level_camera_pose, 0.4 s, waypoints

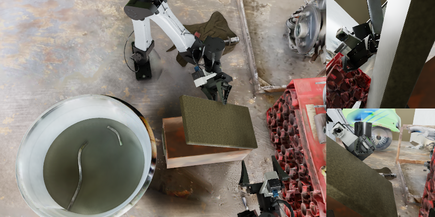R 294 933 207, -14 -10 98, 99 -9 13, 91. L 186 939 405, 7 0 -100, -72 69 -5, 36. Camera 1199, 0 92 38, 100 0 0
R574733302486490598599491513091 L547735351507500400428569495036

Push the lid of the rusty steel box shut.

R574736302487490599599497513092 L538745351512502401455589496036
